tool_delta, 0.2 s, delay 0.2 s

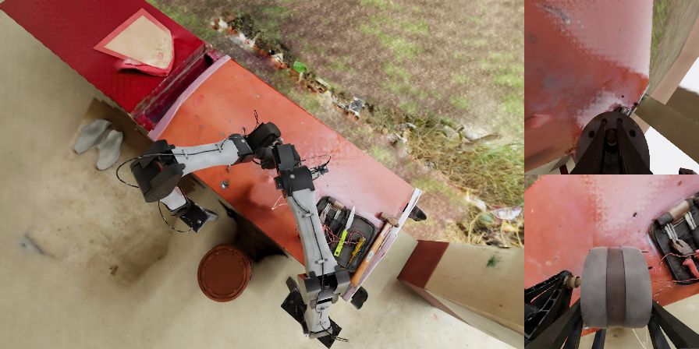R 115 758 163, 22 96 19, 38 10 -92, 74. L 94 798 251, 70 71 -5, 70 -68 23, 15. Camera 894, 0 97 24, 100 0 0

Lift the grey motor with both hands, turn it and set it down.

R525476500509510473460 L524510489484521484485
